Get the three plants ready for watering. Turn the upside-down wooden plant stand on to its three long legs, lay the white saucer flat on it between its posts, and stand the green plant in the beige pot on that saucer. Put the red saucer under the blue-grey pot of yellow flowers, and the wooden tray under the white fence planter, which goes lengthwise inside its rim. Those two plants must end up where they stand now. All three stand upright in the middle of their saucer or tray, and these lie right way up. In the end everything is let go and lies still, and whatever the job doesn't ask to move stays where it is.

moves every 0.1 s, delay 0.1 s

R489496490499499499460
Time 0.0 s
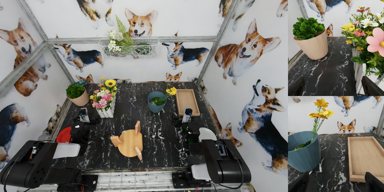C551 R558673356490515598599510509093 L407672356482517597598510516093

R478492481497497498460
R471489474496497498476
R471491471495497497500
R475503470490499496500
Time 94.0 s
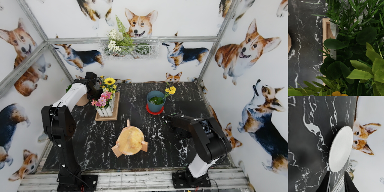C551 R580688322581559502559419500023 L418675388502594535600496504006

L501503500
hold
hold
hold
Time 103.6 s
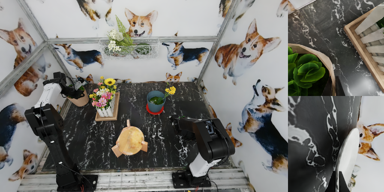C551 R589692321581559503559419500005 L386672394527586543587497450005

R463460493498476499495 L515458470503498501496
R459466488496474498495 L519449462505498502496
R462473485494477497495 L521445462508499502496
R466477484495479497495 L520448465509499502496
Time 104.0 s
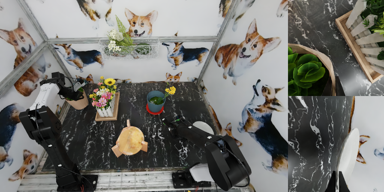C551 R576679322576560527559420513005 L390666384528588539588494452005

R475482486496485497495 L515461474508499502496
R474482488499486498495 L514470474507500502496
R470480490500485499495 L516473471506500502496
R472481492501487500495 L514475473506501502496
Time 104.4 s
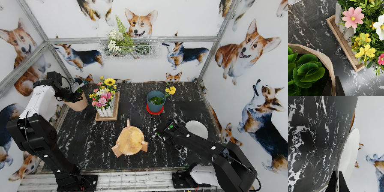C551 R566675318570559541551419528005 L396658373527587540588495452005

R471480492501486501495 L515469472508502502496
R470480491500486500495 L516468470509503503496
R473482491500487500495 L515473472507503502496
R471481492500486500495 L517472470507504502496
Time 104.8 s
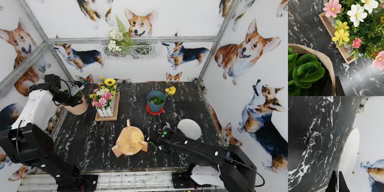C551 R555670316561558554545419536005 L400653363527587541587496451005

R471481491500485500495 L518473469507506502496
R473483492500486500495 L516477470506506502496
R471482491500485500495 L519476468506508502496
R470482491500484499495 L520476467506509501496
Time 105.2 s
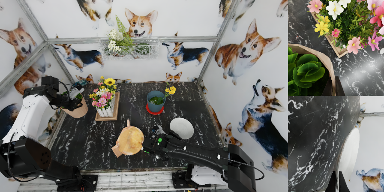C551 R545665314550558565538419544005 L405648353528587541586497448005

R472483492500486499495 L519480470505509501496
R470482492500485499495 L523480468505511501496
R468482491500483497495 L527480467506512500496
R470484492500484496495 L525483470505512500496
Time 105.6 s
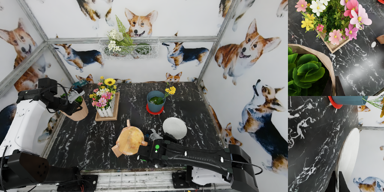C551 R535661311537559572533419549005 L410643344529587539582498442005

R468483493501482496495 L529483470506513499496
R466481494501481496495 L532484471506514499496
R467482494502482496495 L531487475505514499496
R462480495503482497495 L533487476505515499496
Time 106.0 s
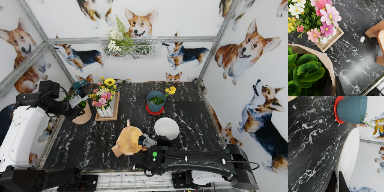C551 R525657308524559577522420555005 L418640335533587536574499433005

R459481495503481497495 L535488478505515499496
R460481495503482498495 L533488481506514499496
R457481495503481499495 L532488481506514498496
R453482495503480499495 L531489482506513498496
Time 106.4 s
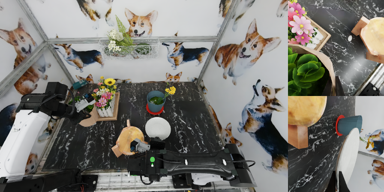C551 R515653306511559580510419558005 L429638329539587531563499422005

R453484495503481500495 L530490484505513498496
R449487493503481501495 L531490485505513498496
R448489491503481501495 L528490486505512498496
R448491491503482501495 L526488488506511498496
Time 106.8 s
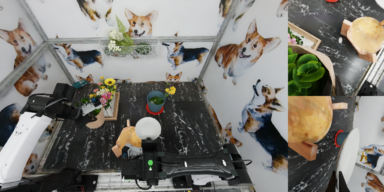C551 R504650304497559581498419559005 L439638324543587524551499414005

R457491493503486502495 L519488492506508498496
R463496494503487503495 L515487495507506498496
R468500495502489504495 L514487497507505498496
R470504495502489504495 L514487497507506498496
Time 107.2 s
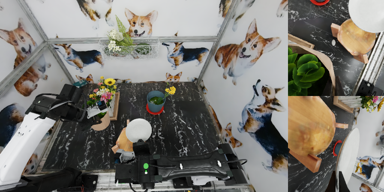C551 R494650302487558580488419557005 L445637320545587519542499409005

R474507495501491503495 L512487498507505497496
R477507494501492503495 L510488500506504497496
R478505494500493504495 L509489500506503498496
R479506494500493504495 L509489500506503498496
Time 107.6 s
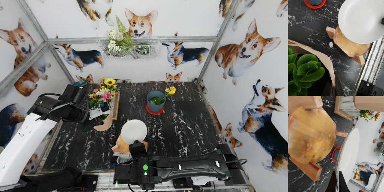C551 R490652301481557580484418554005 L448636318546587518537499407005

R480506494499494504495 L509490501506503498496
R480506494499494504495 L508491501505503497496
R481505494499494504495 L507491502505503497496
R483504494498495504495 L506491503505502497496
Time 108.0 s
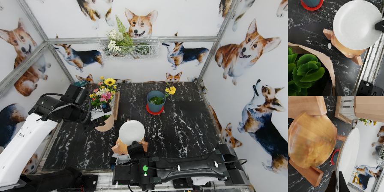C551 R487653301478556580481417553005 L450636317546587516534500406005

R485503494498496504495 L505490503506501497496
R486501495498497504495 L504490503506501497496
R487502495498498504495 L504490503506501497496
R488502495498498504495 L503490503506501497496
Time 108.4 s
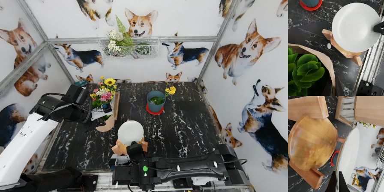C551 R486654301476556580480417552005 L450636317546587516534499406005

R488502495498498504495 L503490503506501497496
R490501495498498504495 L503490503505501497496
R493500497498499503495 L502492502504500498496
R496500498 L502495501503500498496
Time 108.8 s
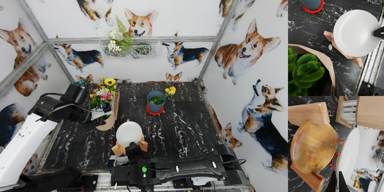C551 R484654300474556578481417553005 L451635318547586519534502406005

R498499500 L501498500
hold
R499498500 L500503500
R500498500 L500503500
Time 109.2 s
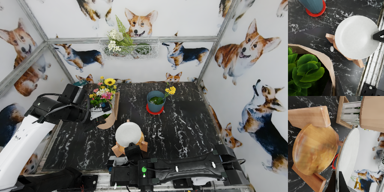C551 R483655299473557578482418554005 L451633318549585521533504406005

R500498501 L500503499
R500498501 L500503499
R500498500 L500503499
R500498500 L500503499
R500498500 L500503499
R500498500 L500502500
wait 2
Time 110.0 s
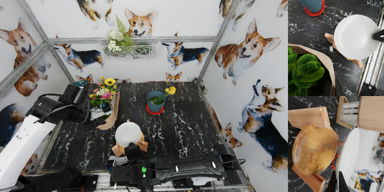C551 R483655299473557578482418554005 L451634318549585520533503406005

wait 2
R502512501498500503495
R503522502496501505495
R503523502496501505495
R502523501497501505495
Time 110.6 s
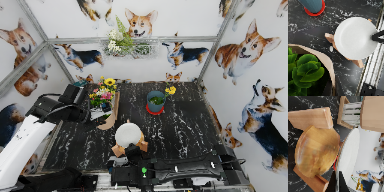C551 R483658299472557577482418555005 L451634318549585520533503406005

R500518502498501506495
R500519502498501506495
R501514502498501504495
R500512502499501504495
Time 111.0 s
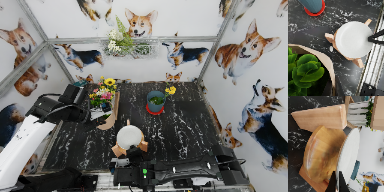C551 R484664299471558576484419556005 L451634318549585520533503406005

R500511502499501503495
R502514502
R503515503
R503517503
